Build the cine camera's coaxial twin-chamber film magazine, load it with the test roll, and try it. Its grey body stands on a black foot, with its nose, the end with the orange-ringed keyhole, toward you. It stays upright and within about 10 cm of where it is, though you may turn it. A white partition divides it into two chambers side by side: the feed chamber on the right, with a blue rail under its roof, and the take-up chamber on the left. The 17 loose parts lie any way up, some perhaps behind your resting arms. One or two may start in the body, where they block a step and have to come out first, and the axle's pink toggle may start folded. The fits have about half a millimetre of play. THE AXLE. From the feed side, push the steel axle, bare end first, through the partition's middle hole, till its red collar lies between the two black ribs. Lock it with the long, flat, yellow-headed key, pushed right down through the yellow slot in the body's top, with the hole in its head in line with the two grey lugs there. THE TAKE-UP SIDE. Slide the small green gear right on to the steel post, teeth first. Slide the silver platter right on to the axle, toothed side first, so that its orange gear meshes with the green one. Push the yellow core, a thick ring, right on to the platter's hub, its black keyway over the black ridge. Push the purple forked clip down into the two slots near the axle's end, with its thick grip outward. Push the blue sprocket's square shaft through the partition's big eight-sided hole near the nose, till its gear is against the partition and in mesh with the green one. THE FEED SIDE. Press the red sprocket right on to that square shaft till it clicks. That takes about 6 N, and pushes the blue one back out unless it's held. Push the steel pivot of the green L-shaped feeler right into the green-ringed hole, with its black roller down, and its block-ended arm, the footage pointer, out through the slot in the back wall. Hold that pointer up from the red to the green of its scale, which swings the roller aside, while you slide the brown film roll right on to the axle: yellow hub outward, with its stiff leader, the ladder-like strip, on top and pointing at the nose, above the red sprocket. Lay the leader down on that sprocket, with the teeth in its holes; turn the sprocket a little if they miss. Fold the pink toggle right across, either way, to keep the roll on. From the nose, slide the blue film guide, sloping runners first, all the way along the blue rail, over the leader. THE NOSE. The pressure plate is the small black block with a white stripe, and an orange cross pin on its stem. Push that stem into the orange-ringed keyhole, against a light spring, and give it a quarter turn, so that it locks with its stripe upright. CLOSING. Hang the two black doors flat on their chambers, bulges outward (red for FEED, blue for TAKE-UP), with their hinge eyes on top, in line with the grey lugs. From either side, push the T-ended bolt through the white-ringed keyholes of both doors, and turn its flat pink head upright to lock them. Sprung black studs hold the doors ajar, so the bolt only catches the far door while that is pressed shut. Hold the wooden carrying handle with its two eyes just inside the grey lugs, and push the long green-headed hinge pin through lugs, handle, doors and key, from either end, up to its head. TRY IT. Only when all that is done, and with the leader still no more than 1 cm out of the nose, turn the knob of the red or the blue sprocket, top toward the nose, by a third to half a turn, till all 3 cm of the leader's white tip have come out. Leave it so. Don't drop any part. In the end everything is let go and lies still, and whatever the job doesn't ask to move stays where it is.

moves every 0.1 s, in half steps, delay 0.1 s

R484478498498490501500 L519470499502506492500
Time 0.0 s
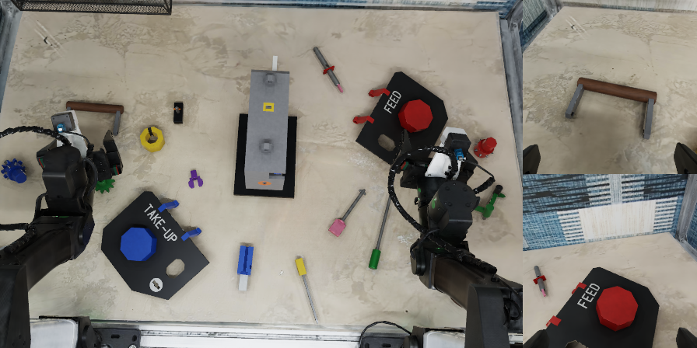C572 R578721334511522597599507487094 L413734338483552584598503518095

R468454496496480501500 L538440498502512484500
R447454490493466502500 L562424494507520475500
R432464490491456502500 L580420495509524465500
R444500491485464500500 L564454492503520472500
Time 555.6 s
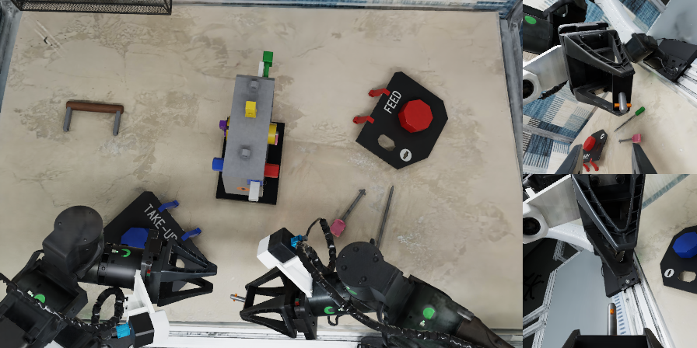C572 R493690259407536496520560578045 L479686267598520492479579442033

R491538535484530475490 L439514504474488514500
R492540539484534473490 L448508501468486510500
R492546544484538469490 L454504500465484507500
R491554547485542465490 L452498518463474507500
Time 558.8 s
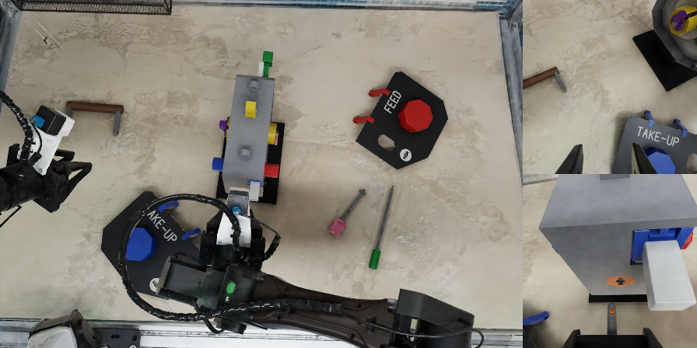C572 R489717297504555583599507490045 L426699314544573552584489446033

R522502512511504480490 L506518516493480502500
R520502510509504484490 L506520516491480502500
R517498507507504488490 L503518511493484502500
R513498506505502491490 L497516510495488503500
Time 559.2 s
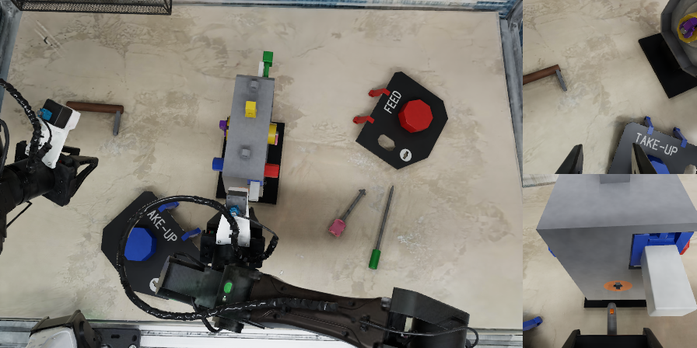C572 R490717299508552585599502489045 L428700316540575553587487453033

R508498502503502495490 L496514507497492503500
L497514503498494501500
L499514502
L499512502
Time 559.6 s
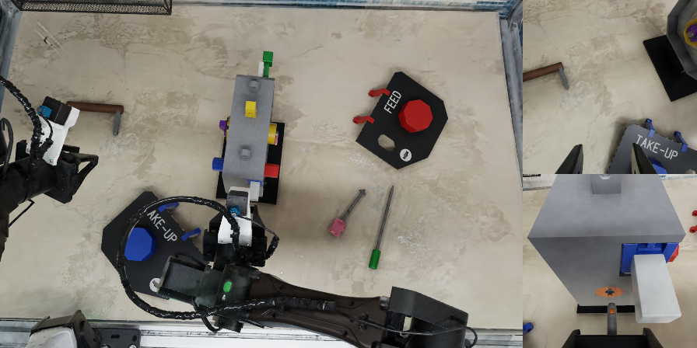C572 R491717299511550586599499488045 L427701317538575554589486456033

L499510502
L499504502
hold
hold
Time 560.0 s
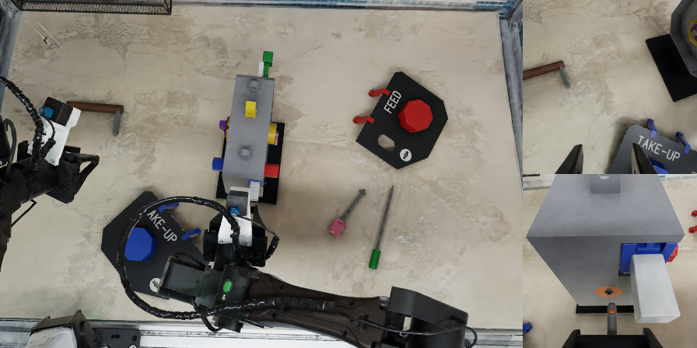C572 R491717299511550586599499488045 L427702317537576554589487457033

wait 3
R497502505
R495504511
R495504511
R495502509
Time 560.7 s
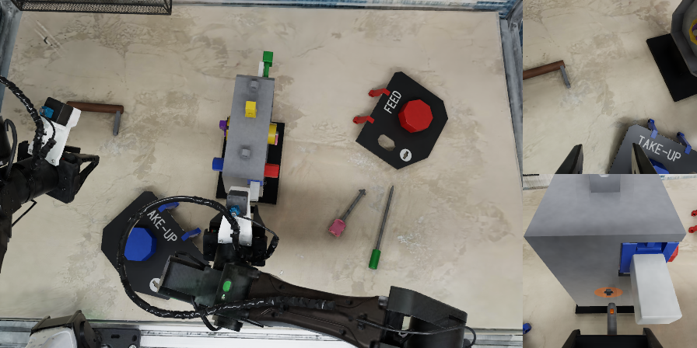C572 R492717300511550586599499487045 L427702317537576554589487457033

R495500505
R495500503
R495500503
R495500503
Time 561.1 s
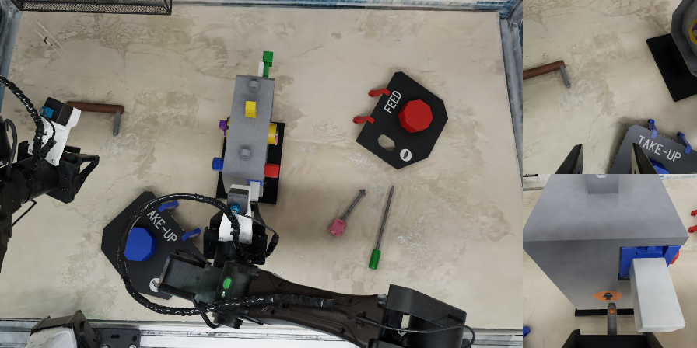C572 R491717300511550586599499487045 L427702317537576554589487457033

R496500501
hold
hold
hold
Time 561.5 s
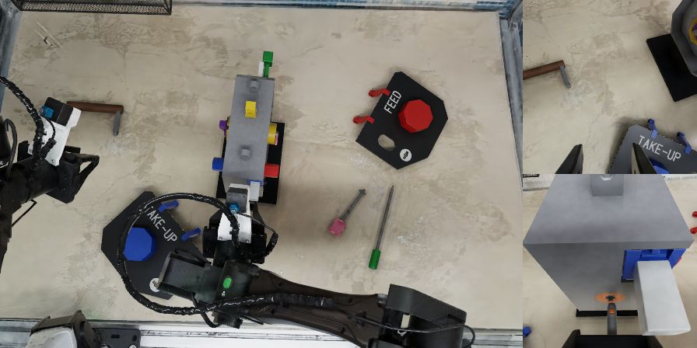C572 R491717300511549586599499488045 L427702317537576554589487457033

R498500501498498501490
R498500506
R499498504
hold
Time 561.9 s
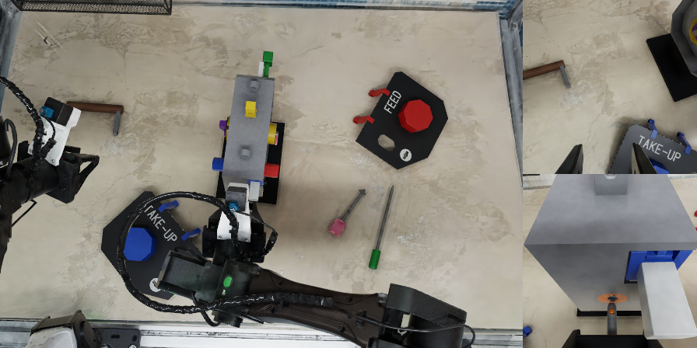C572 R491718301510550586599499488045 L427702317537576554589487457033

R501498504
R500498508
R503498513
R502498515
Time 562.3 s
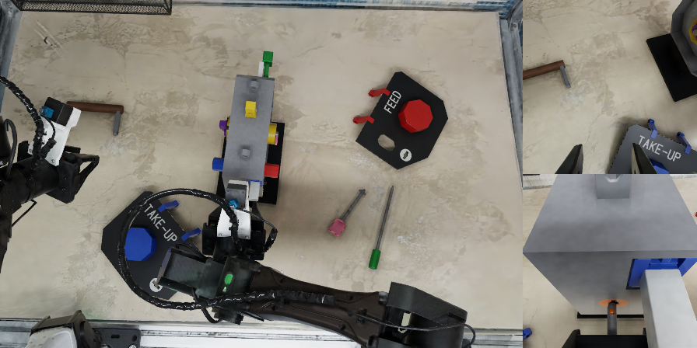C572 R491718302510551586599499489045 L427702317537576554589487457033

R501496511
R498496506
hold
hold
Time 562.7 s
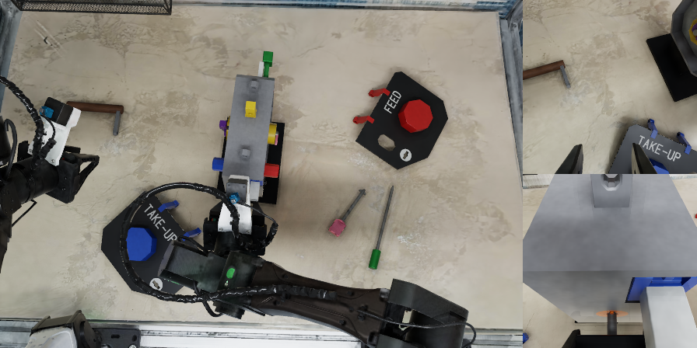C572 R491718304511551585599498489045 L427702317537576554589487457033

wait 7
R499498504
R500498506
R501498511
R501500513
R501500513
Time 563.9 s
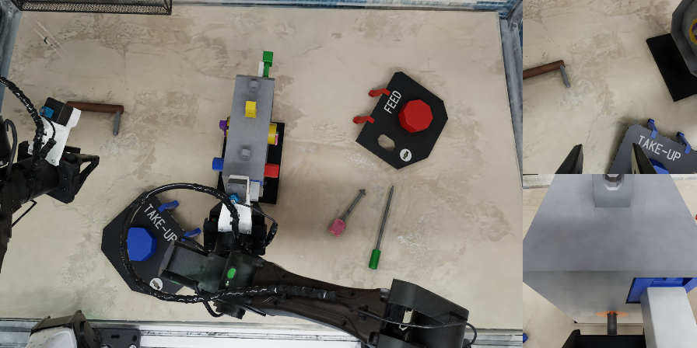C572 R491718304510550586599498489045 L427702317537576554589487457033

R499498510
R500498506
R500500506
R500498506
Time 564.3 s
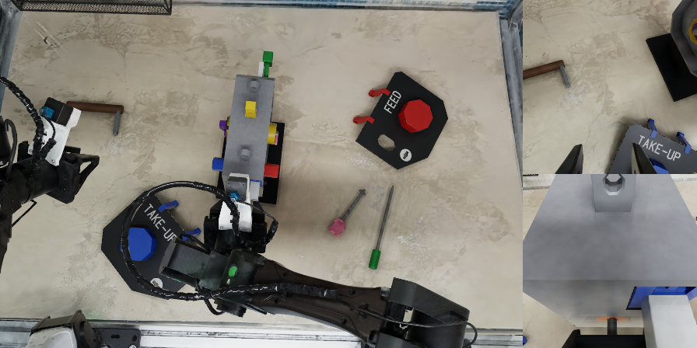C572 R491718305510550586599498489045 L427702317537576554589487457033

R500498506
R501500504
hold
hold
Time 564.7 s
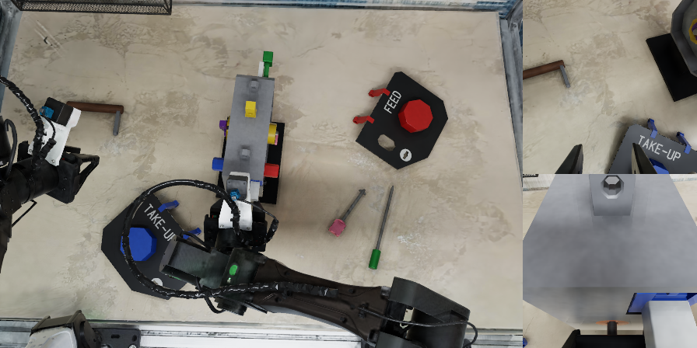C572 R491718305510550586599499489045 L427702317537576554589487457033

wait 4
R501500502
R501500504
R501500504
R501500504
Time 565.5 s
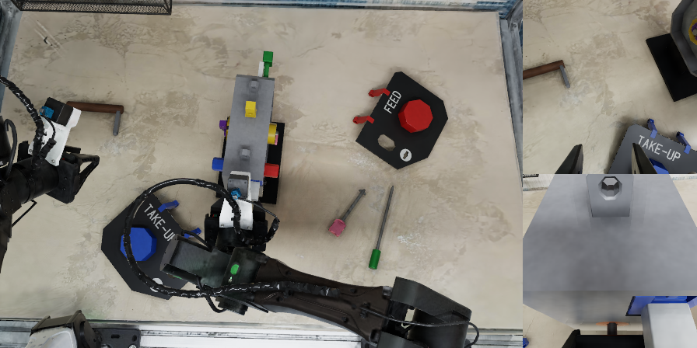C572 R491718305510551586599499489045 L427702317537576554589487457033

R501500504
R501500504
R501500504
hold
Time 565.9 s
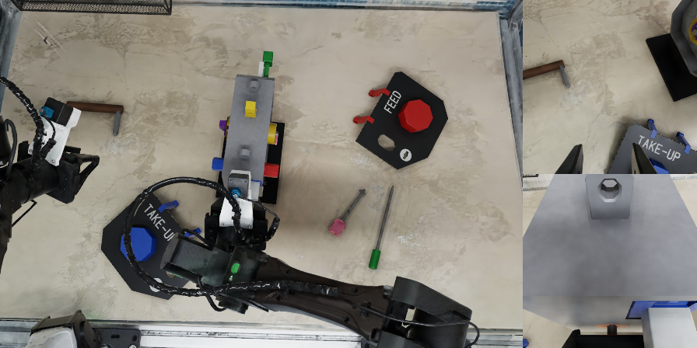C572 R491718306510551586599500489045 L427702317537576554589487457033

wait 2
R500500500503500513490
R500500500503500526490
R498500499504500538490
R498500499505500545490
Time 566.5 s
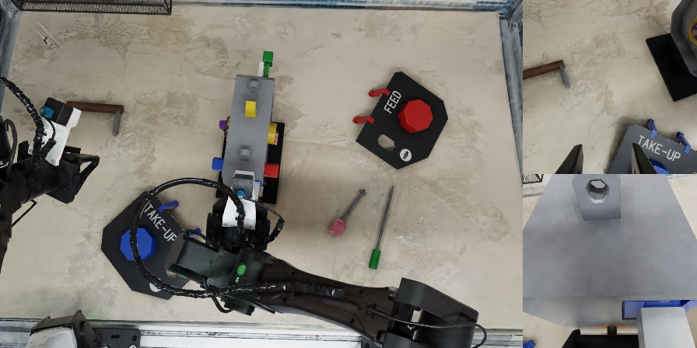C572 R491718306504550587599510490045 L427702317537576554589487457033

R498500501504502547490
R498500501504502549490
R498500501504504549490
R498500501503502551490
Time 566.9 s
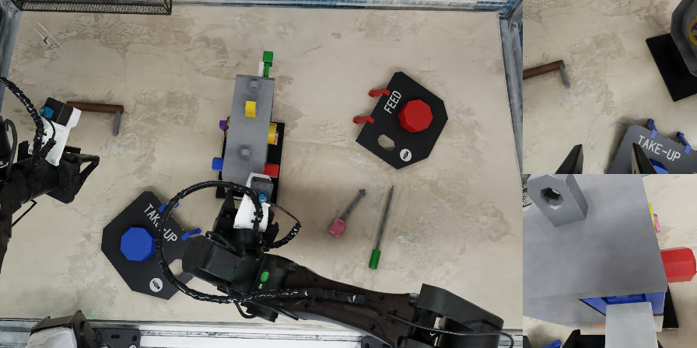C572 R491718306492547588594533491045 L427702317537576554589487457033

R498500501503504551490
R498498501503502551490
R496500501503502551490
R498500501503502551490
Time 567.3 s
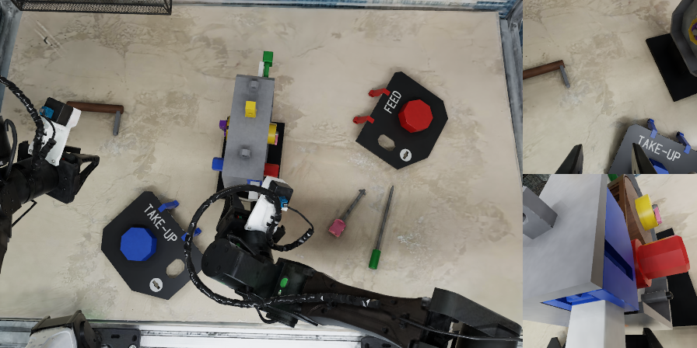C572 R491718306481542589583555492045 L427702317537576554589487457033

R498498501503502551490
R496498501503502551490
R498498501503502536490
R498498501500502523490
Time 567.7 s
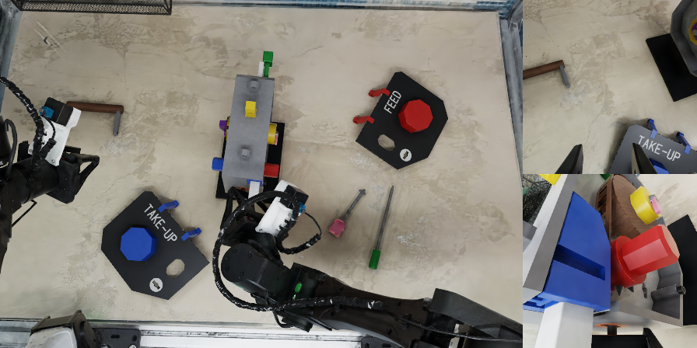C572 R491718306473534590568573493045 L427702317537576554589487457033

R498500501499502512490
R498500501498502508490
R498500501498502506517
R498500501499502504517
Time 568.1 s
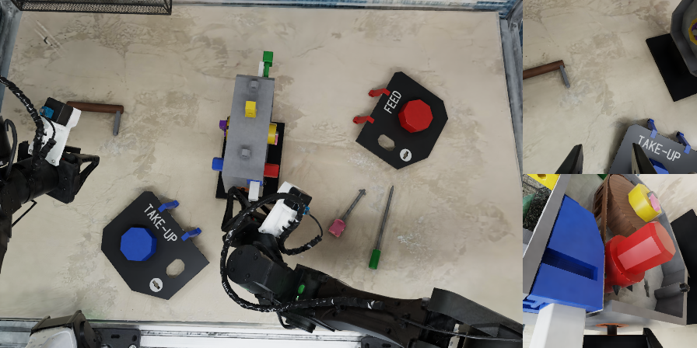C572 R490718306472533590565575493046 L427702317537576554589487457033

R498500501499502504516
R497506497
R497508495
R497508495
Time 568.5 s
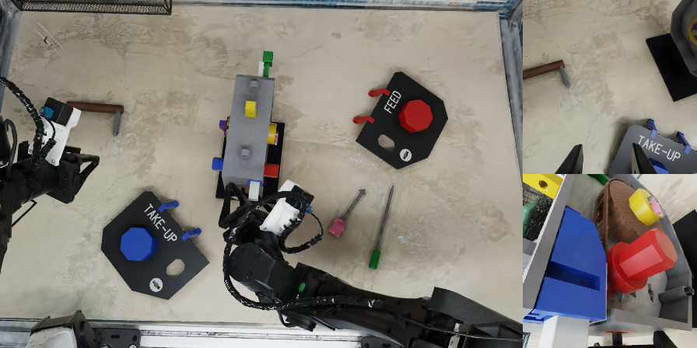C572 R491717307472532591562578492061 L427702317537576554589487457033

R499508496
R499508496
R501508498
R501508498
R501504488
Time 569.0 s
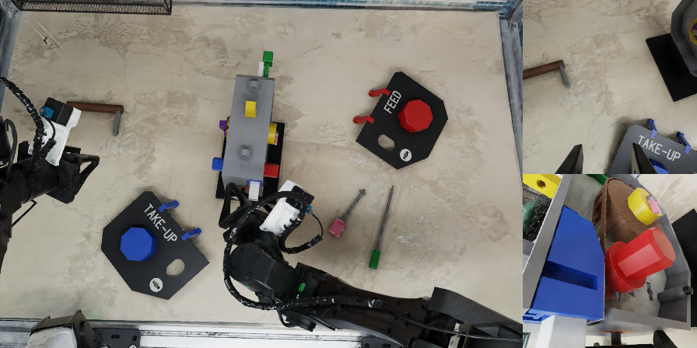C572 R491717307472532591563577491061 L427702317537576554589487457033

R501498480
R502496478501498498500
R506490479
R509486482
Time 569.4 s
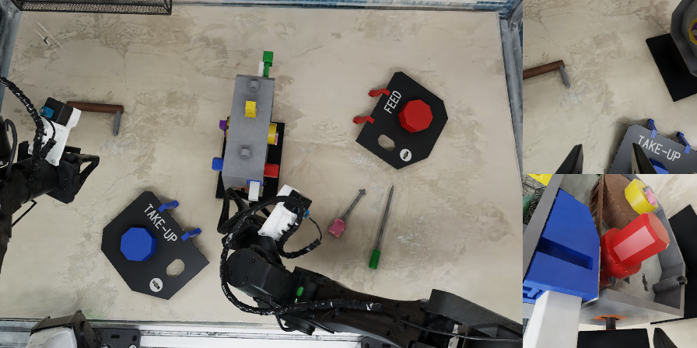C572 R490718304472534590565576491061 L427702317537576554589487457033

R514484479
R514484477
R516488477
R517494482
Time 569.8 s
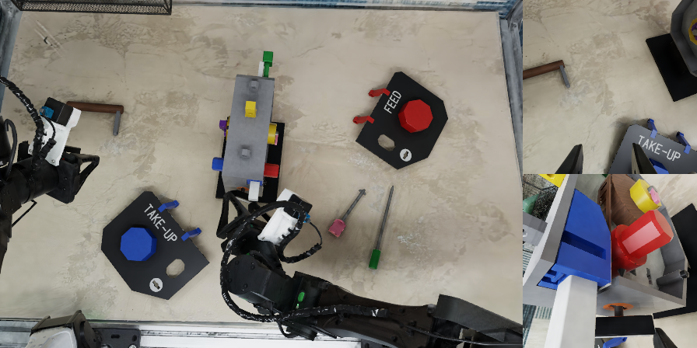C572 R490715302471533590563577492061 L427702317537576554589487457033

R518500488
R517502492
R515502492
R514500493
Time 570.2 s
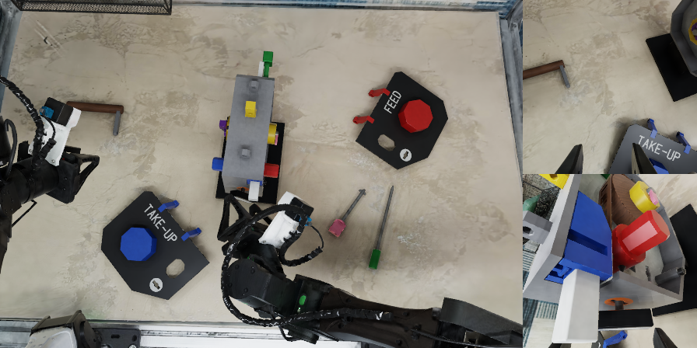C572 R490715301472533590564577492061 L427702317537576554589487457033

R512500493
R510498494
R505498495
hold
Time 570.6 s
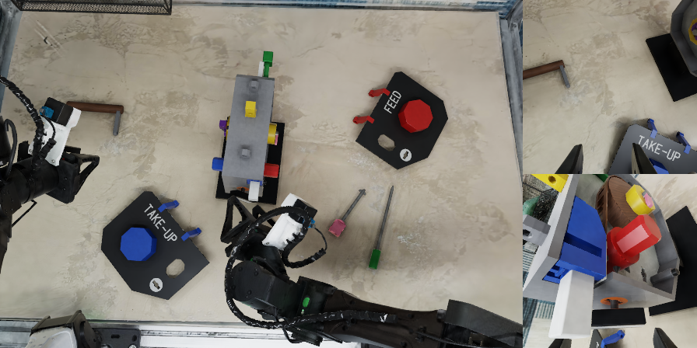C572 R492715300472533590564577492061 L427702317537576554589487457033

hold
hold
hold
R494470467
R490438435
